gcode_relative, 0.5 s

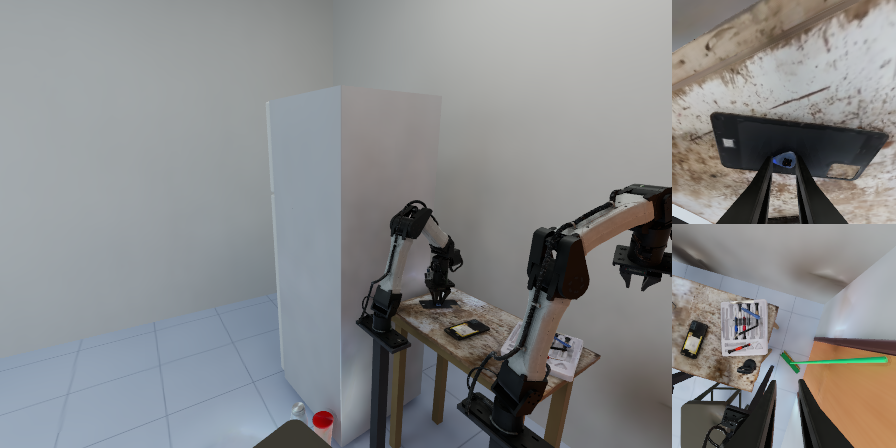R 347 -301 314, 42 13 -90, 30 -96 0, 23. L 319 269 17, -1 0 -100, 94 -35 -1, 24. Camera -649 -558 648, 49 84 -24, 86 -51 0

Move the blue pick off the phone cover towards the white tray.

T2 G91 G1 X0.2 Y0.5 Z0.8 A0.2 B-0.2 C0.0 S19.3
